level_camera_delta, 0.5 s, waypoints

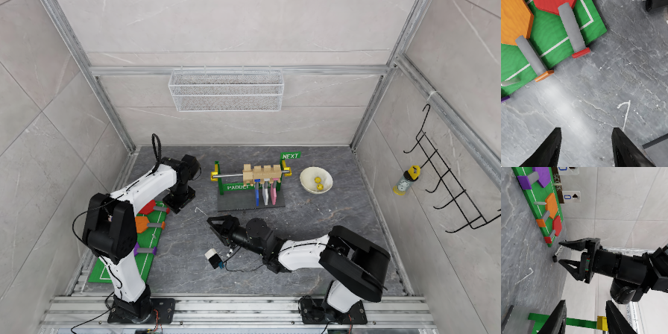R -126 712 349, -89 12 44, -12 -99 3, 39. L -273 791 460, -22 97 5, 56 9 83, 49. Camera 890, 0 77 64, 100 0 0

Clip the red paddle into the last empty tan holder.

R499497499500500501501 L446532528521454517501
